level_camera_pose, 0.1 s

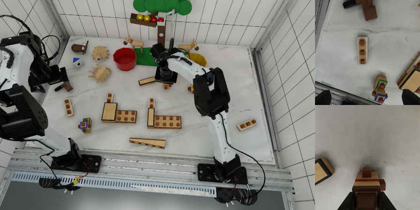R 52 796 573, 5 96 26, 98 0 -21, 31. L -421 665 448, -3 100 6, 92 0 39, 92. Camera 847, 1 88 48, 100 -1 0
R513699393505596526598500479031 L395666362497600506592500539092

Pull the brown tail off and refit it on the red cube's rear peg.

R513693393504596526598501479000 L399666364502599512596495529092
